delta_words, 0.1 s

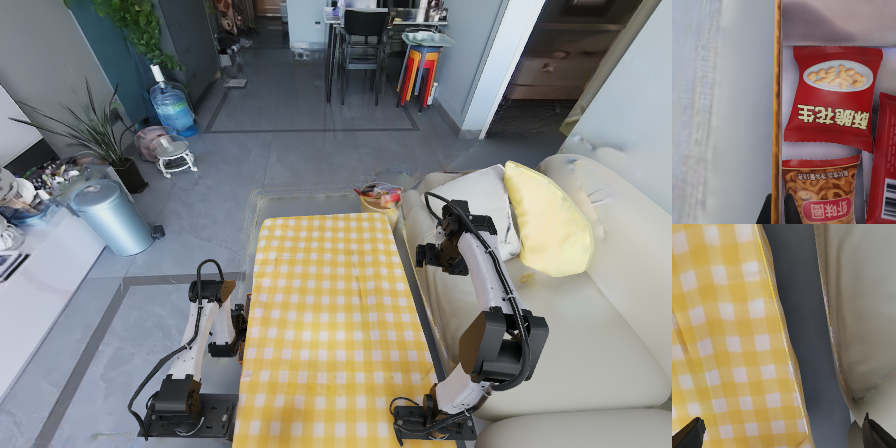R 301 661 458, 0 97 24, 99 3 -15, 91. L -362 1153 481, -4 79 61, 100 -1 8, 4. Camera 1275, 2 72 69, 100 -2 0

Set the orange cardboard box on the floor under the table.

R right 0 open 1 L left 2 down 25 near 23 tipnear 3 ccw 2 tipleft 1 close 4
